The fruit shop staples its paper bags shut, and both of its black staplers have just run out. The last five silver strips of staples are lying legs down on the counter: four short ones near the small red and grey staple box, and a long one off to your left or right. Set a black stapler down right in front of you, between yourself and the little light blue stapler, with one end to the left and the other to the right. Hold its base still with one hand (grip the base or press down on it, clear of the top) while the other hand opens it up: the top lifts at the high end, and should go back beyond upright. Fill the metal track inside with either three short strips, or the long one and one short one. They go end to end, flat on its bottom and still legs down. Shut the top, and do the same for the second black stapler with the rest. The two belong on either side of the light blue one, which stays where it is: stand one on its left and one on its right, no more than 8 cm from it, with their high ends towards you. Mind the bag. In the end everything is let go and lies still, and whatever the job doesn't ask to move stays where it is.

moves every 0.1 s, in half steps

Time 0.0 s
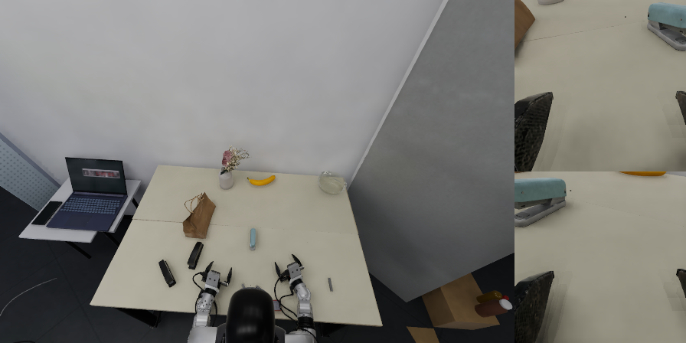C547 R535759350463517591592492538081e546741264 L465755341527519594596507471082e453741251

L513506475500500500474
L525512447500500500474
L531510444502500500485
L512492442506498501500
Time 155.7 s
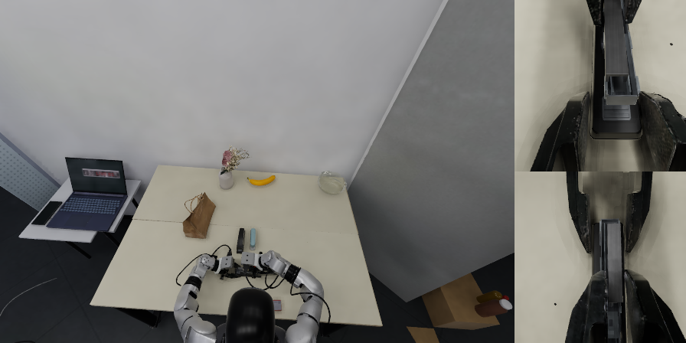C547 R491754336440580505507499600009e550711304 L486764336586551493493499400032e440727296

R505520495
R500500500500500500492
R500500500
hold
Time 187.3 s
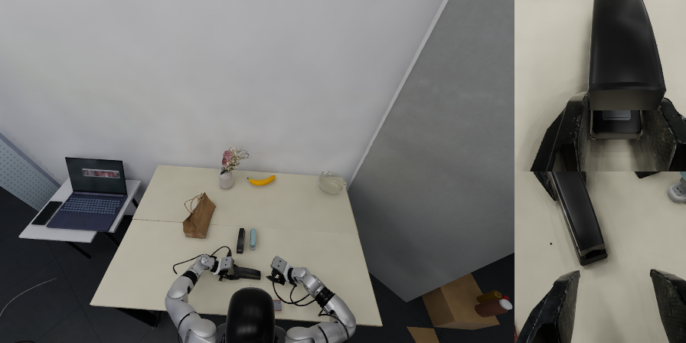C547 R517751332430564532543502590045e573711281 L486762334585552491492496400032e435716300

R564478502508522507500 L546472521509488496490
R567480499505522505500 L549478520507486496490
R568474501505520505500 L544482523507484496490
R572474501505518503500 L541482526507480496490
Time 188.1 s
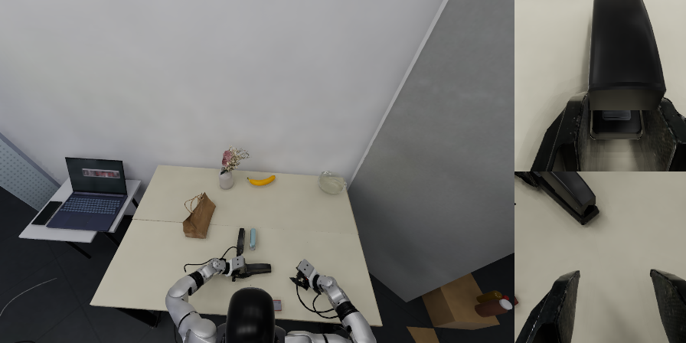C547 R544747329440564547562501578045e578699267 L498763337584554509513497401032e435716301

R546472502505508503500 L540474532507474494490
R520478508505504503500 L543470536507470494490
R504488507 L541468538507466494490
R503492503 L539468538509464494490
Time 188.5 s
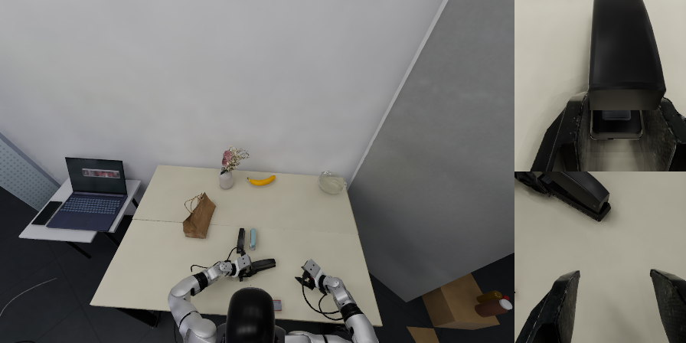C547 R547744329440563549563501577045e578697265 L504763340580555524530496405032e437717301

R503492503 L539468538509464496490
R503494503 L537468539509464496490
R505494505 L533468538507462496490
R505494503 L531464540509462494490
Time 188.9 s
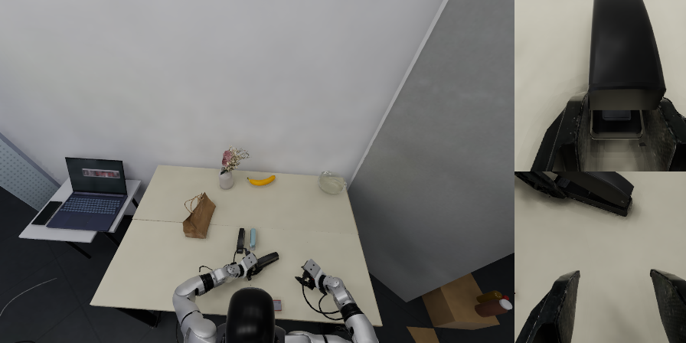C547 R547744329440563549563501577045e578696265 L509762344573556540550498413032e441719303

R505494503 L531464538509462494490
R505494503 L529466541507462494490
R505494503 L527466539507460494490
R505494503 L522468542507458496490
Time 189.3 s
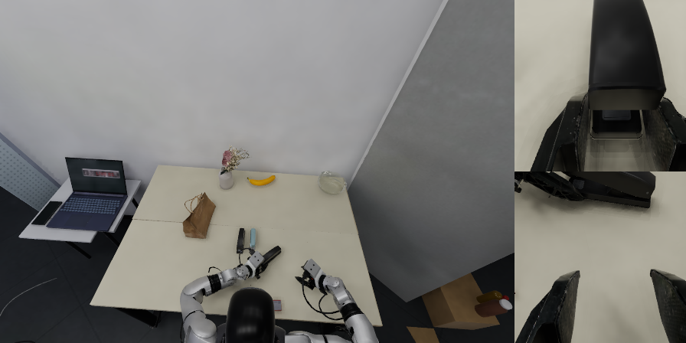C547 R547744329440563549563501577045e578696265 L514761347563555555567498425032e447722304

R505496503 L520466545507456496490
R505496503 L516470546508454498490
R505494503 L515468548508452498490
R505494503 L513468550510450498490
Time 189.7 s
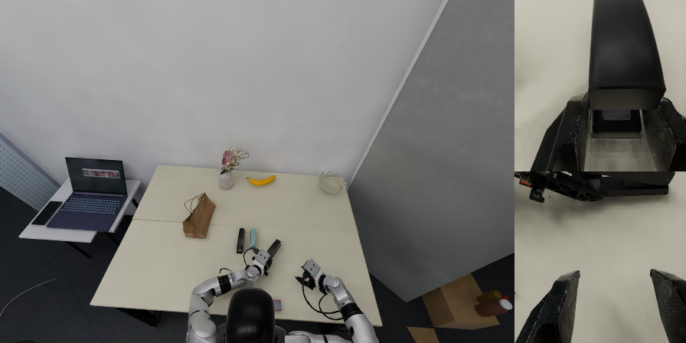C547 R547744329440563549563501577045e578696265 L518760352546556569583500444032e456725304

R505496503 L509468551507448496490
R505496503 L506470548507448496490
R503496503 L496472548507448496490
R503494503 L494476546510448498490
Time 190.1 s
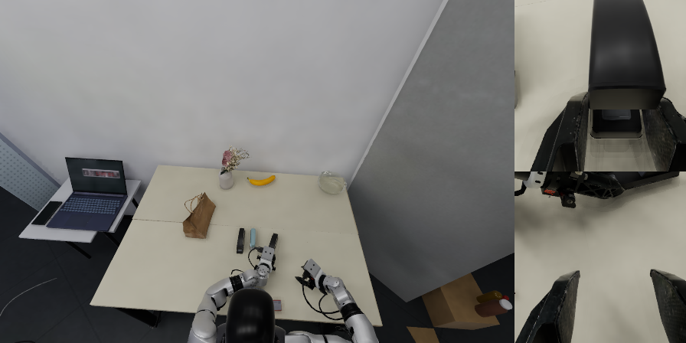C547 R547744329440563549563501577045e578696265 L520759357525557579595500470032e466727304

R503496503 L474484541510454498490
R503494503 L463488535510462500490
R505496503 L455490528510470500490
R502496502 L476488520508482498490
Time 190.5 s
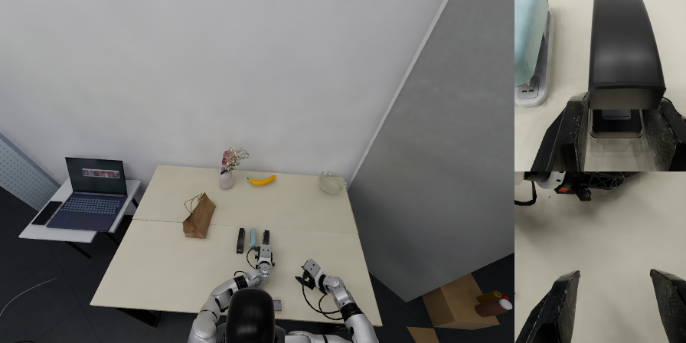C547 R547744329440563549563501577045e578696265 L514761361507556582600501490032e471727303

R505496503 L491490514509492496490
R503496503 L501494512509496496490
R505496503 L502498510510498498490
R502496502 L506496509508500498490
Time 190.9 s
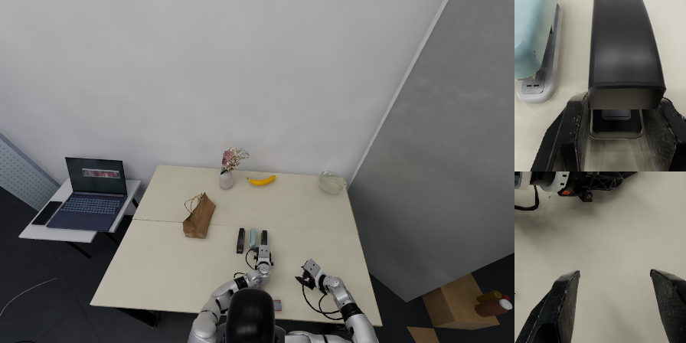C547 R547744329440563549563501577045e578696265 L513763362505555583600500493032e471728302

R503496503 L504498507508500500490
R505496503 L503502505
R505496503 L503506505
R505496503 L501504504
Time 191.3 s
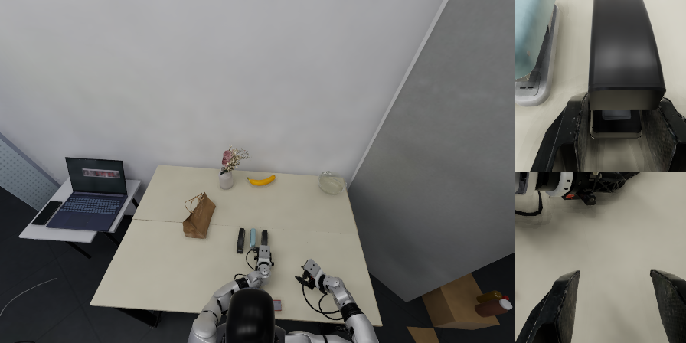C547 R547744329440563549563501577045e578696265 L513764362505553585600499494032e472728302

R505496503
R503496503
R502496502
R502496502
R505496503
R505494503
R505496503
R503496503
R505496503
R505496503
R505496503
R503496503
R503496503
R502496502
R502496502
R502496502
R504498501
R504498501
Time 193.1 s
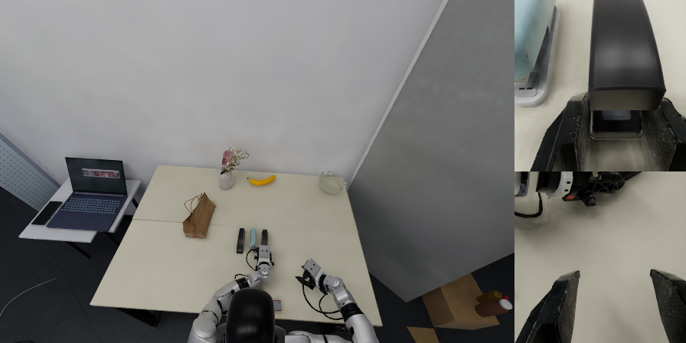C547 R547744329440563549564500577045e578696265 L513764363505552585600499494032e473728301

hold
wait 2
L500502500500502502519
L500502500500502502519
L500502500500502502516
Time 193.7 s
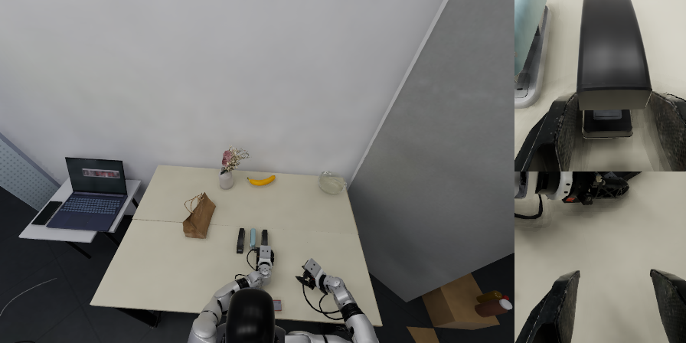C547 R547743330440562550564500577045e578696265 L515764362508552585600498492047e473728301

L492502500
L490502500
L490502500
L492502500
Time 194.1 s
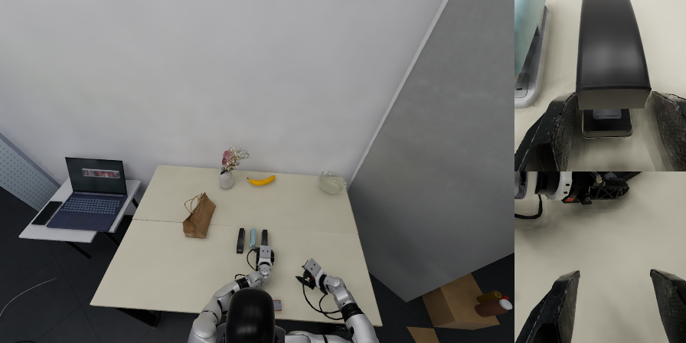C547 R547743330440562550564500577045e578696265 L515764362508552585600498492048e472729301

L492502502
L492502502
L491498486
L488494472
L491486459
L498480455
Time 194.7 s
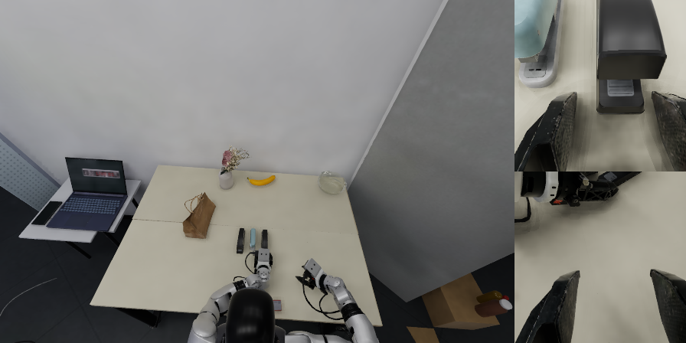C547 R547743330440562550564500577045e578696265 L512764358505553584600500493049e469730300

L503466456
L503456458
L505446460
L505442458
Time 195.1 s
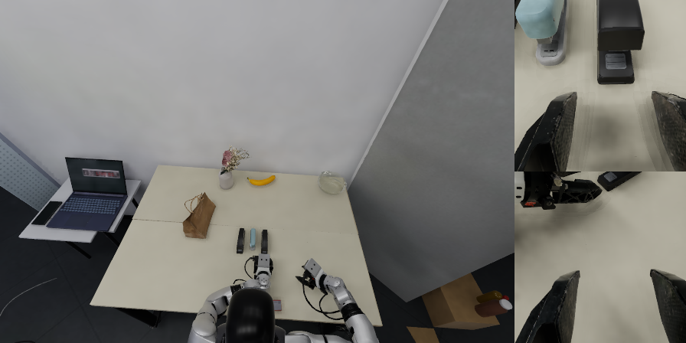C547 R547743330440562550564500577045e578696265 L512759350505554584600501493049e466732299

L504456472
L501474487
L500486498
L500488502
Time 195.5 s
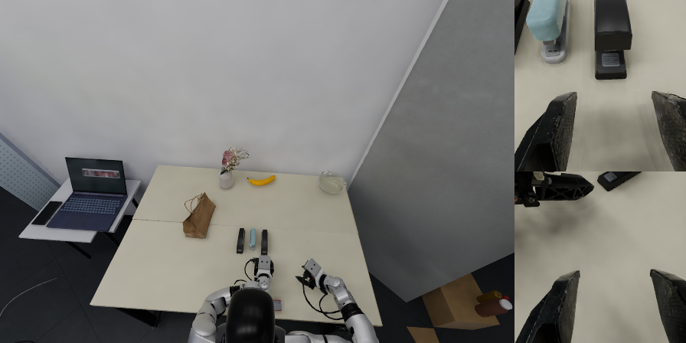C547 R547743330440562550564500577045e578696265 L512755347506553584600501492049e465732299

L500488502
L500490502
L500488502
L500488502
L500490502
L501490504
L501490504
L500490502
L500490502
L501490504
L501490504
L500490502
L500490502
L501490504
L501490504
L500490502
L500490502
L501490504
L501490504
L501490504
L500490502
L500490502
L500490502
L500490502
L500490502
L500490502
L500490502
L500490502
L500490502
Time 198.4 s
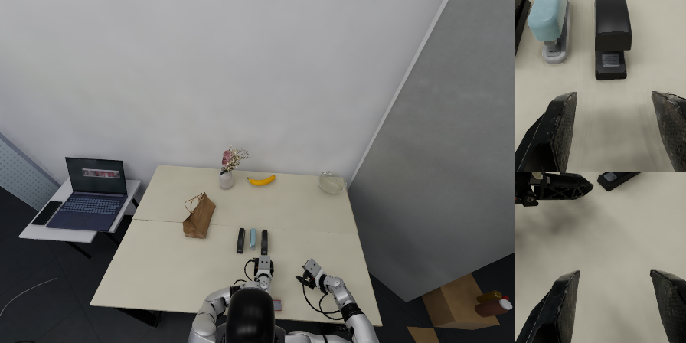C547 R547743330440562550564500577045e578696265 L512755347506553584600500492049e465732299

L501492504
L501494504
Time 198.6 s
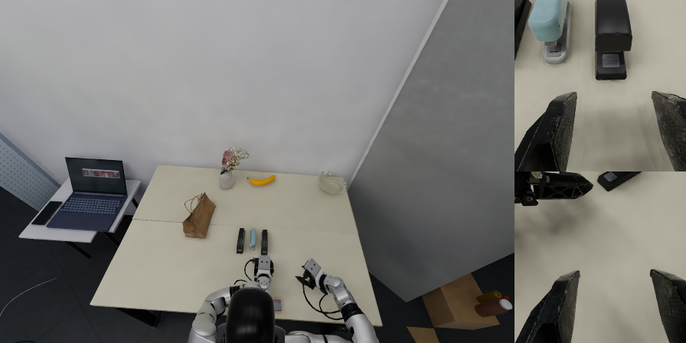C547 R547743330440562550564500577045e578696265 L512755347506553585600500493049e465732299

done
